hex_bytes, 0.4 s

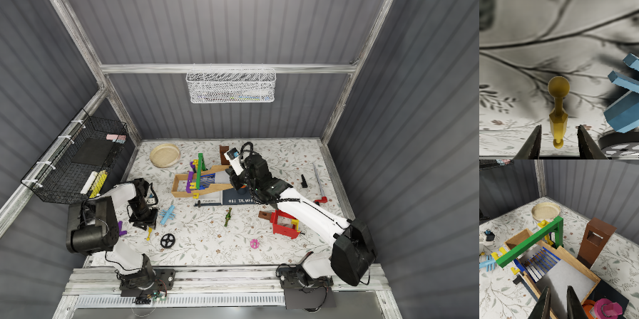R -46 635 459, -65 42 64, 70 0 71, 16. L -408 871 314, 2 97 -26, 100 -1 4, 34. Camera 894, -1 78 63, 100 1 0

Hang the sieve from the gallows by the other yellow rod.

800800800800800800D548067FA8088008008009CB
